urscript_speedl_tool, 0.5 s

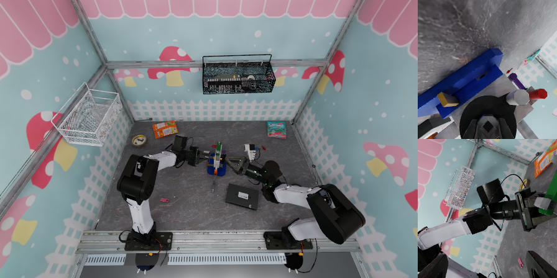R 87 659 408, -90 -8 44, 10 93 36, 78. L -19 802 520, 78 55 29, 14 -61 78, 20. Camera 876, 0 78 63, 100 0 0

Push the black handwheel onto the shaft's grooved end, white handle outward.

speedl(in_tool([0.000, 0.000, 0.000, 0.00, 0.00, 0.00]), a=5) # right
rq_move(39) # right
speedl(in_tool([-0.020, -0.001, 0.021, 0.00, 0.00, 0.00]), a=5) # left
rq_move(236) # left
